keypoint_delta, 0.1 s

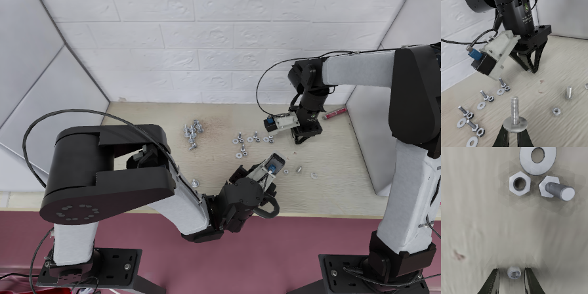R 232 556 448, 0 100 0, -12 0 99, 25. L 110 498 315, 52 18 84, 78 30 -55, 9. Camera 569, -1 80 60, 100 1 0

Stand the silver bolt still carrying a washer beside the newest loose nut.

R494458498502502507499498516 L500500500493497505507503495
